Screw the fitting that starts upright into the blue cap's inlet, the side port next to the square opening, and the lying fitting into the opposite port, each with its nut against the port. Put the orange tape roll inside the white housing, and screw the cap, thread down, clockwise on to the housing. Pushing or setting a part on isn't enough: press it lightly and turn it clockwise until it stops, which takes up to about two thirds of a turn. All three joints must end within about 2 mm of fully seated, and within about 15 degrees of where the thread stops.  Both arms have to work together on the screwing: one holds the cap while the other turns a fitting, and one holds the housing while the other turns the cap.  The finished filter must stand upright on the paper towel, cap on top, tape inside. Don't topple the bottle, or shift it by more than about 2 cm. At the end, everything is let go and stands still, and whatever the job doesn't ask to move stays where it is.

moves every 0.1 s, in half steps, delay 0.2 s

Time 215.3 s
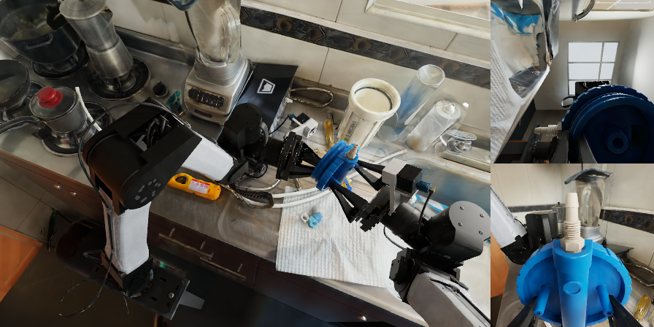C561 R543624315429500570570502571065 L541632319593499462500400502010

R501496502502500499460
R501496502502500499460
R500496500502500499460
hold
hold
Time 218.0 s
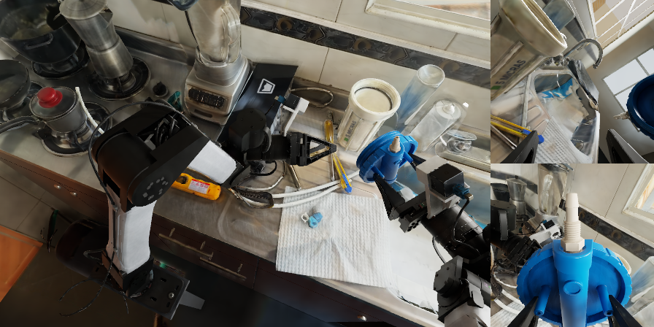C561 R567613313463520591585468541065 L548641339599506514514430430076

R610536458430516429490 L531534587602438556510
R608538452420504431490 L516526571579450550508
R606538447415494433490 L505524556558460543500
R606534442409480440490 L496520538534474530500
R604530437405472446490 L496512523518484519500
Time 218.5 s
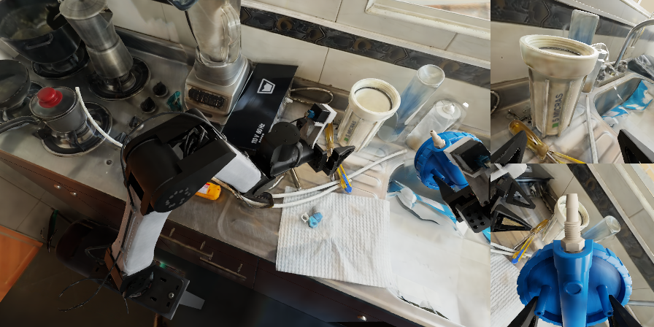C561 R593611310495560580569444546065 L556648351586514550551487415094

R592528433406464458490 L498508512508492510500
R575528429407460468490 L500506506504496505500
R546528432422464484490 L503502503
R523530435435470494490 L504502500
R498530441454480503490 L504502500
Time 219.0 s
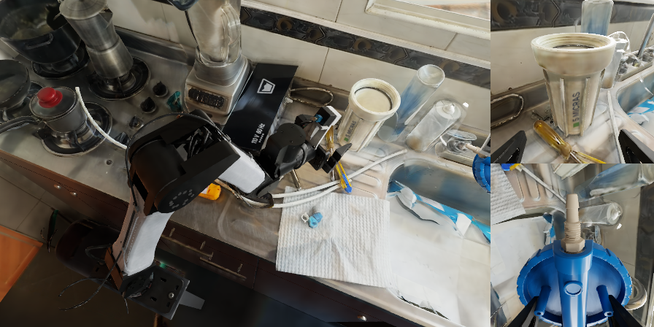C561 R616609307511589545541455579065 L555649354581516556557499418094

R488526453469488508490 L504502499
R485522463480494508490
R490518474486496508490
R493514481490498508490
R493514483490498508490
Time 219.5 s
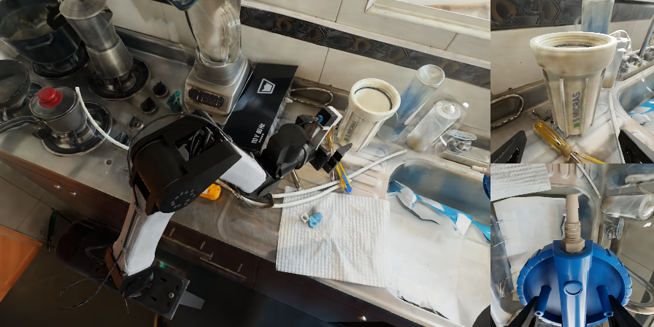C561 R617611301510594532533467588065 L555649354581516556557499418094

R494512485492500507490
R494510491494500507490
R497506497
hold
hold
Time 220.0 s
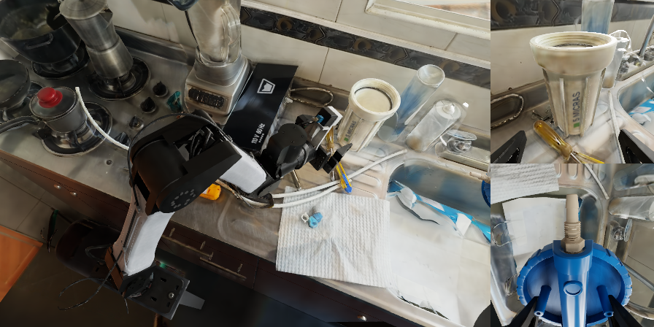C561 R616612299506596528533472590065 L555649354581516556557499418094

hold
hold
L510506504501500497500
L519512510502500495500
L533524519505498491500
L542528524508498488500
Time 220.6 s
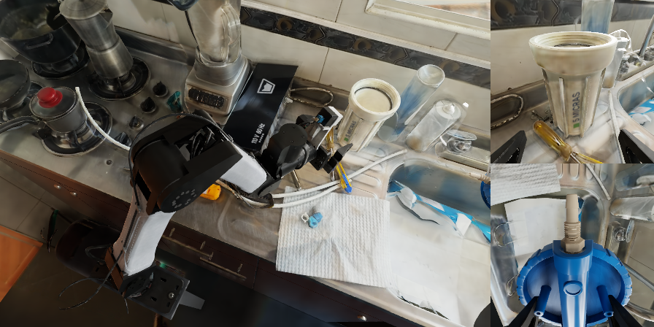C561 R616612299506596527533472590065 L557651355581516556557499418094

L544522528511496485500
L542512528510496483500
L535498527511496485500
L532490526509498485500
L528486526506498489500
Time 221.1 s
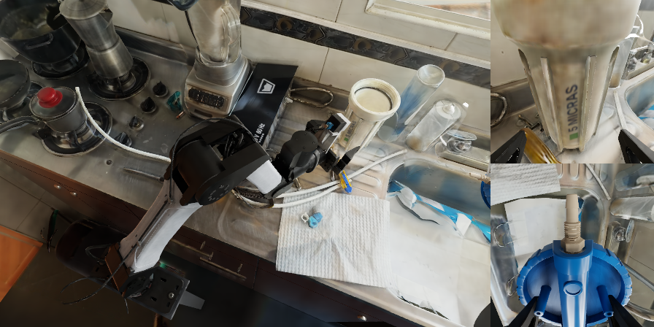C561 R616612299506596527533472590065 L566660359581512557558499418094

L524490523503498492500
L521494520
L518502519
L512510514
L506516510
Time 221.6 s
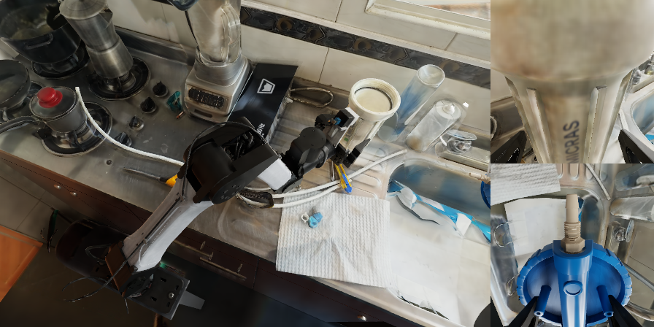C561 R616612299506596527533472590065 L572657364581504558558499418094

L500516506497500503495
L498514505497498503495
L498510505
L498508505
L498508505
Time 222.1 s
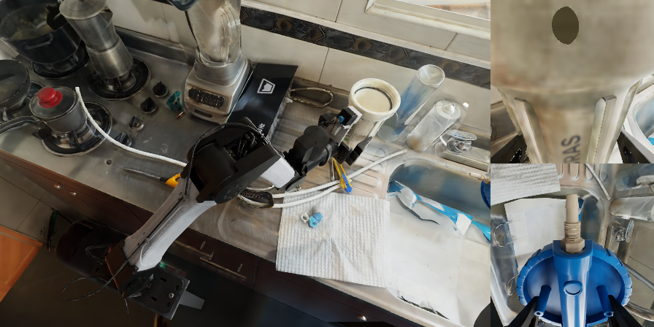C561 R616612299506596527533472590065 L573658365581505558558499418090

L497508503
L497506503498500501486
L497504503500500500486
L498500501500500500493
hold
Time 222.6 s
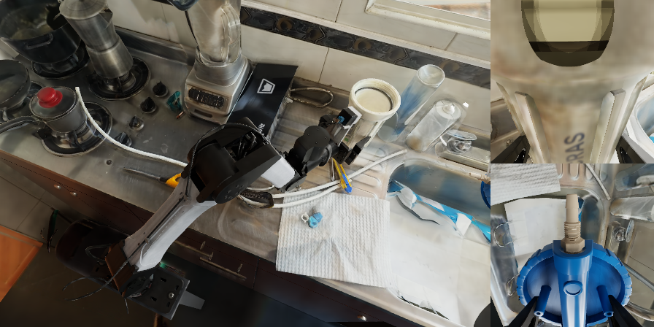C561 R616612299506596527533472590065 L573659365581506558559499419082

hold
L500500500500500500495
L500500500500500500460
hold
hold
hold
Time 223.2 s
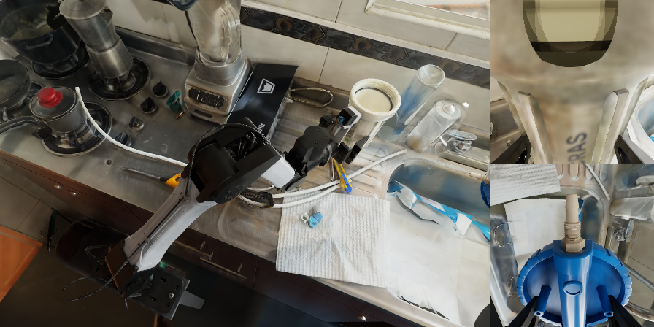C561 R616612299506596528533472590065 L573659365581506559559499419081

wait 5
L500484500501500497490
L501468502
L499440503502500495490
L501410502504500494490
L501376497504502494490
L500344494505502491490
L499318487509502485490
L501302480512504482490
L497316467512506482490
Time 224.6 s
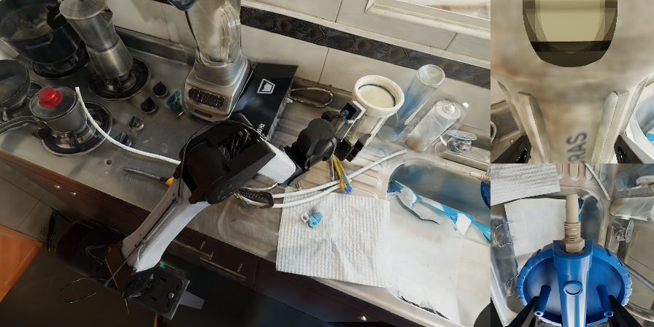C561 R616612299506596528533472590065 L573652365580513558559499419081

L498340453511508485490
L498368432509512485490
L499386416509514485490
L496400405509516485490
L496400398510518483490
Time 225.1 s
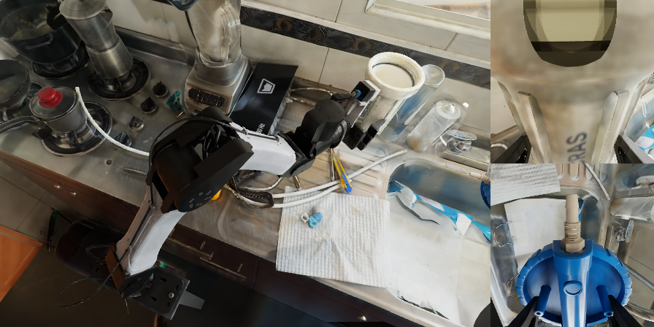C561 R616612299506596528533472590065 L573636358583511555556499417081

L494400390511520480490
L492400385511520478490
L492406378512522476490
L494410373513522473490
L494418373513522469490
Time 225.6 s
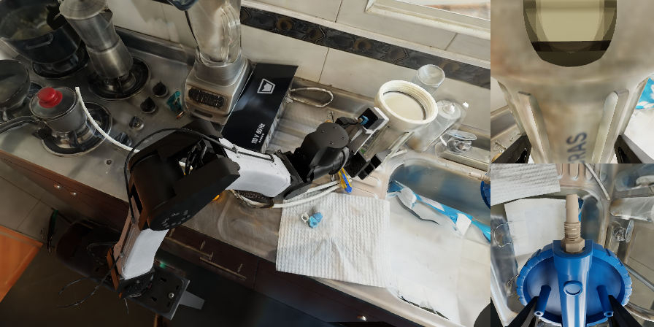C561 R616612299506596528533472590065 L572637337588517545545499411081

L492424374513520469490
L493432380513518467490
L493434386510518466490
L494442410510512466490
L493456429508508467490
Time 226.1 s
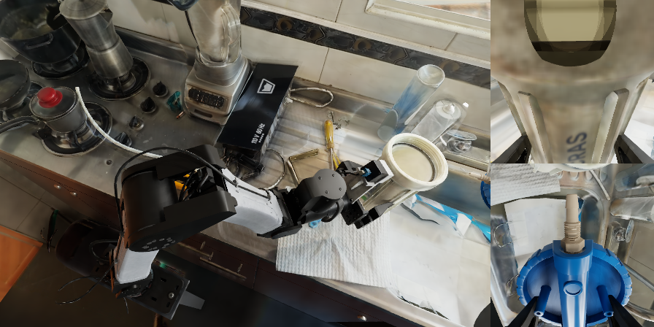C561 R616612299506596528533472590065 L571645310594519529530500405081

L496478458507504469490
L497508477505500474490
R481504501497494499490 L496518491504498479490
R462506502493488499490 L497508493504498479490
R431514504488478498490 L500484494505500474490
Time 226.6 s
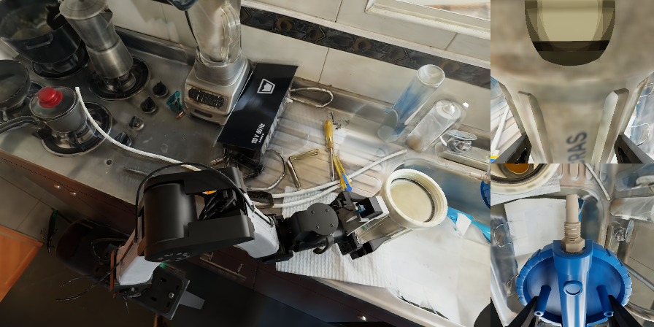C561 R616612299506596528533472590065 L570656300595518524525500403081

R405514504484470498490 L500484494504500477490
R390510499483466494490 L500492496503500481490
R391504492482466492490 L500500496503500486490
R402504486481470490490 L500502496503500490490
R413508483481472490490 L500504496501500493490
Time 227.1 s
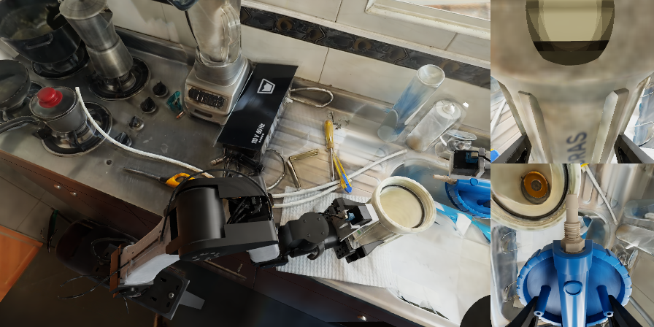C561 R602617303500598521519479596065 L570658299596510525525499403081

R436508481484480492490 L500502496
R455506475486488493490 L500502496
R477498475491494493490 L500502496
R487494473493498494490 L500502496
R492492475495500493490 L500502496
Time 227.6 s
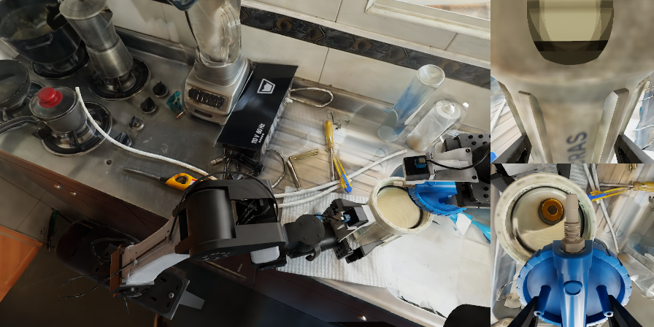C561 R587619305500599514502486599065 L570658299597506525525499403081

R492492475493500494490 L500502496
R492494475494500496490 L499502496
R492494475494500496490 L500502496
R493494477 L500502496
R494496485 L500502496
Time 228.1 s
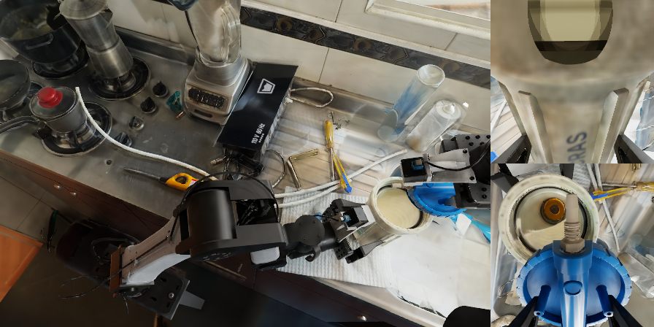C561 R587619304501599513501487599065 L570658299597505525525499403081

R497500493
R499504498
R502504499
hold
hold
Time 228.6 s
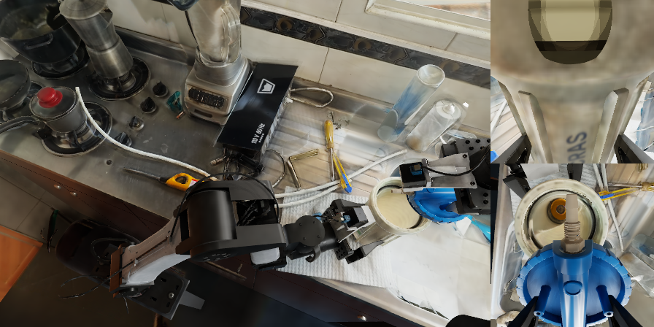C561 R586618302503599511501489599065 L570658299597505526526499403081

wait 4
R481502501503488497490
R459500499506476493490
R448500506511478491490
R450492514518484491490
R466494518519492493490
R480500519517498493490
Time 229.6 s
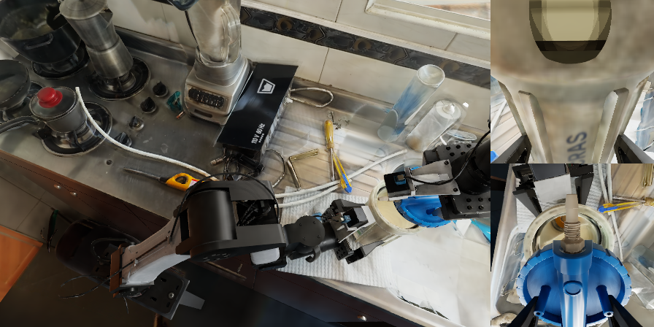C561 R578619300503599512491488599065 L570658299597505526526499403081

R492502518513502495490
R498498516509502496490
R503492514509502496490
R503490512507500497490
R502492510507500497490
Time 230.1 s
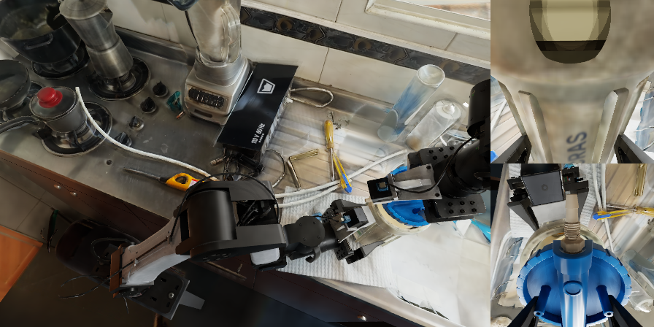C561 R575621302504599516490484598065 L570658299597505526526499403081

R502492510507500495490
R501492508505500496490
R500494504
hold
hold
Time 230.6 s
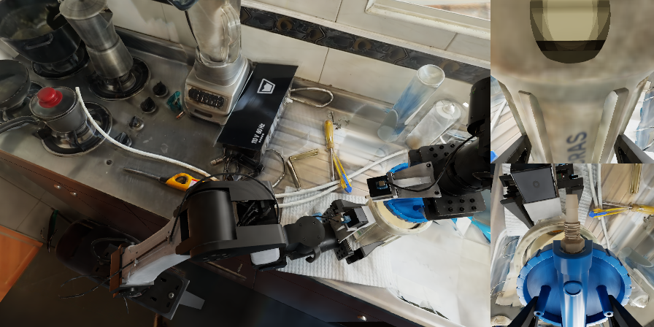C561 R575620303506598519490482598065 L570658299597505525526499403081

hold
R501504502
R501512502
R499514496
R496516489
R494512481
R494512479
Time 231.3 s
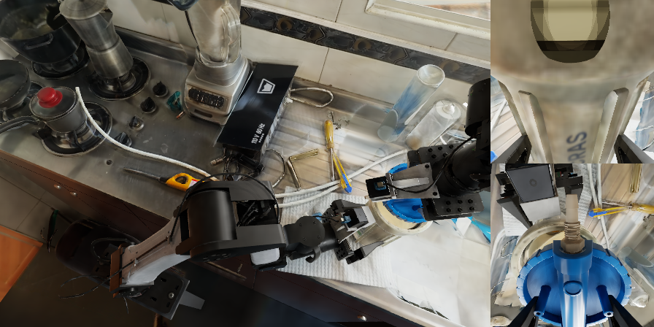C561 R576621303506598519490481598065 L571658299597505525525499403081

R494512479
R494510479
R496510484494500502490
R496510489491500504490
R499512496485500506490
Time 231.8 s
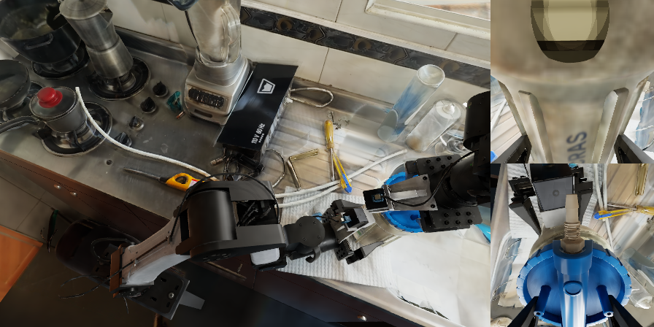C561 R574622298506598520490481598065 L571658299597505525525499403081

R500516500479500506490
R500518506473500509490
R502520510471500509490
R501520508471500509490
R502522510473500509490
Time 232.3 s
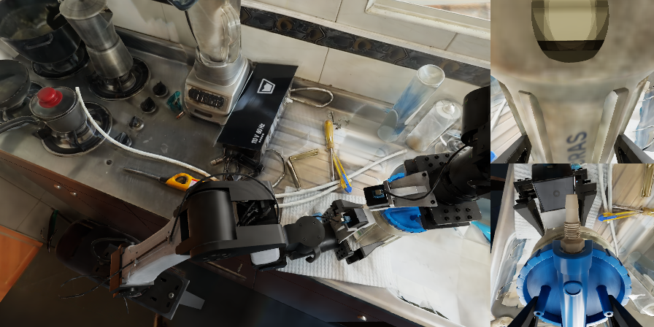C561 R575623299504599511491489599065 L571658299597505525525499403081

R502520510477500507490
R502518510481500506490
R501512508487500505490
R500508506493500503490
R500508506
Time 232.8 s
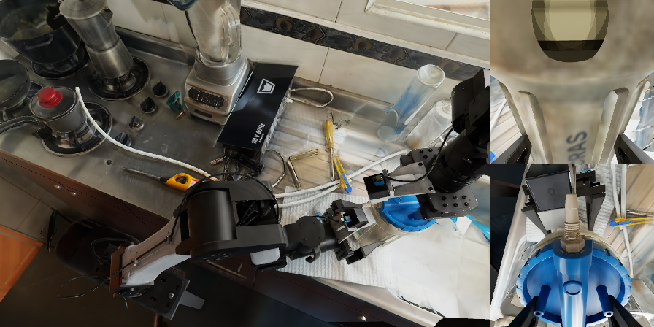C561 R575626300500600498491502600065 L571658299597505525525499403081

R500508506
R500508506
R500508506
R500506506
R500504506
R500502504
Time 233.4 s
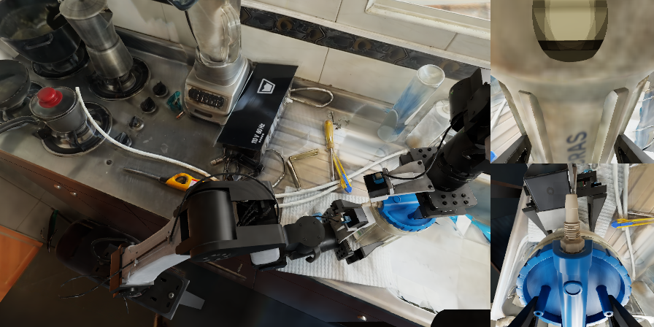C561 R575627301500600496491503600065 L571658299597505525525499403081

R500502504
R500502504
R500502504
R500502504
R500502504
R500502504
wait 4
R501502502500546500490
R500502500500592500490
R497504499502630499490
R497504499501650497490
